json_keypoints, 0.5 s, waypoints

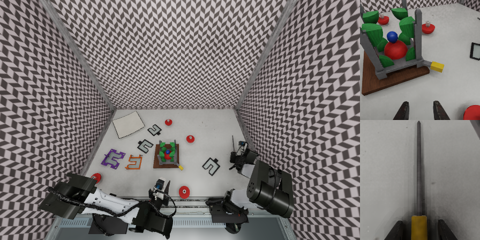R 291 -432 14, 69 -15 -71, -21 -98 0, 38. L 97 23 112, 88 -33 -35, -35 -94 1, 26. Camera -45 -55 799, 63 1 -77, 0 -100 -1
{"right": {"points": [208.0, -413.6, 98.7, 297.2, -403.4, 14.1, 284.9, -459.9, 14.0]}, "left": {"points": [-8.1, 62.9, 153.5, 89.1, 1.7, 112.0, 105.2, 44.5, 111.6]}}

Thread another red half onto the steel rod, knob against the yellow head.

{"right": {"points": [204.4, -411.2, 99.4, 294.0, -401.4, 15.1, 281.8, -457.9, 15.3]}, "left": {"points": [-7.8, 63.8, 153.0, 89.2, 1.8, 111.7, 105.8, 45.9, 111.3]}}
